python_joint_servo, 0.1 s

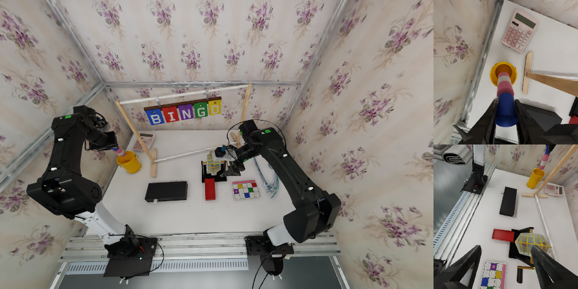R joints 19 91 93 -77 -47 -80, 257 -86 276, -7 75 -66, 97 21 13, 79. L joints 20 108 116 -78 1 0, 395 445 244, 34 11 -94, 34 -94 2, 28. Camera -56 -60 791, 64 -2 -77, -2 -100 1
right.servo_j([0.326, 1.587, 1.619, -1.349, -0.828, -1.396])
right.gripper.move(0.079)
left.servo_j([0.345, 1.881, 2.028, -1.358, 0.022, -0.002])
left.gripper.move(0.028)

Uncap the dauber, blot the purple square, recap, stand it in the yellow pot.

right.gripper.move(0.080)
left.servo_j([0.348, 1.884, 2.030, -1.386, 0.006, 0.007])
left.gripper.move(0.021)
